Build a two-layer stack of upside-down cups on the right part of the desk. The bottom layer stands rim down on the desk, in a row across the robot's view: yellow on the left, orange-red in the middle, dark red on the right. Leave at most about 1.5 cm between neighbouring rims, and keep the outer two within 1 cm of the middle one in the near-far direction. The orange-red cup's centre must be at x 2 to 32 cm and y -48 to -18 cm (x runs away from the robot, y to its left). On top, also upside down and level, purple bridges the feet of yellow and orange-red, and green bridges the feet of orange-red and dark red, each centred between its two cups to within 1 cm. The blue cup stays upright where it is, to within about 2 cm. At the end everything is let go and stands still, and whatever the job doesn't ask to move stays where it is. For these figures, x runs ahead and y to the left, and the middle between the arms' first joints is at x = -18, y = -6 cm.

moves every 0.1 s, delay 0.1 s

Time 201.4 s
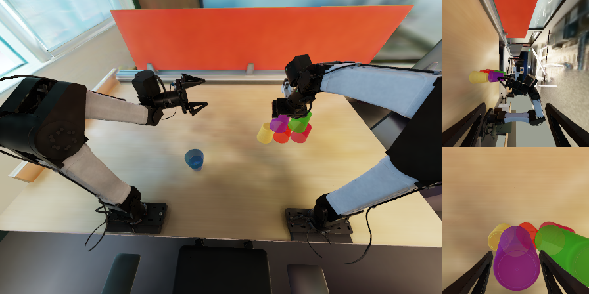C555 R561607362502592540600499497074 L483580368595502531501400503094

R500497501
R500488500501500500508
R500478500501500500508
R500458496501500500505
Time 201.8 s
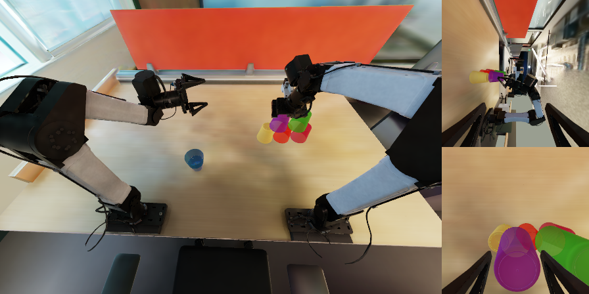C555 R561606362502592540600499497082 L483580368595502531501400503094

R500439493
R500438474
R500445453
R500466451496501499500
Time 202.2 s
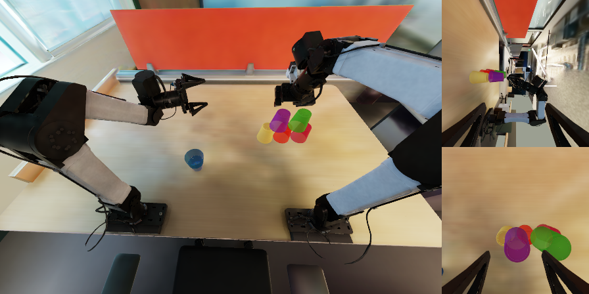C555 R560589359501590544600500498082 L483580368595502531501400503094

R501481464496501499500
R503492479496502499500
R503496485497501499500
R502494486
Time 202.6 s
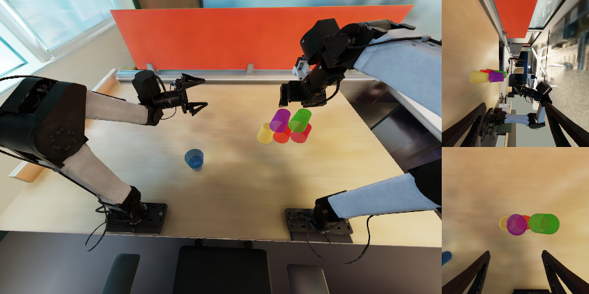C555 R560585351501591542600500497082 L483580368595502531501400503094

R501491486
R500492488
R501495491
R501497493
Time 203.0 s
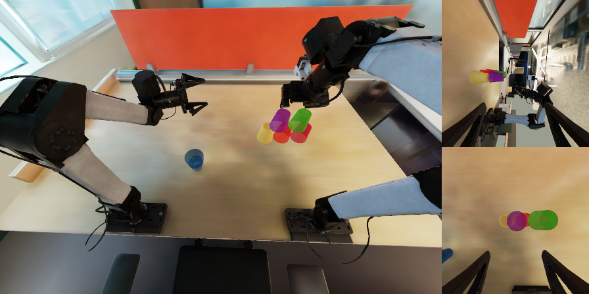C555 R560583349501591542600500497082 L483580368595502531501400503094

R502497495
R501497495
R501497495
R501497496
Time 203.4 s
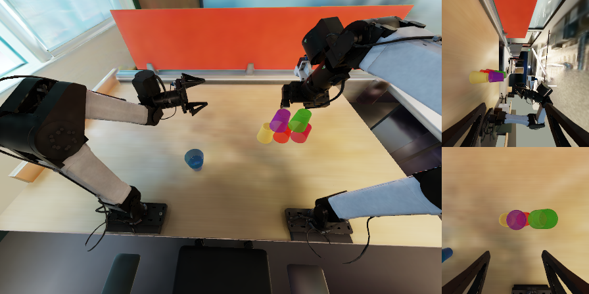C555 R560583348501591541600500497082 L483580368595502531501400503094

R501497498
R501497499
hold
R500498501
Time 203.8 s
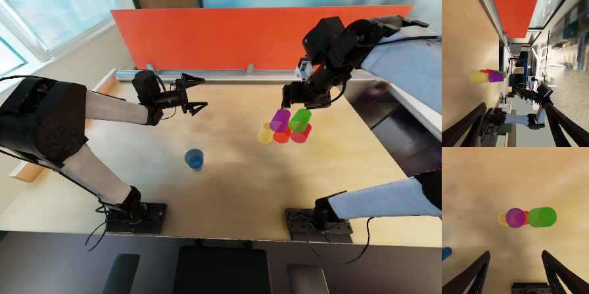C555 R561583347502591541600499497082 L483580368595502531501400503094

R500498501
R499498502
R499498502
R499498502
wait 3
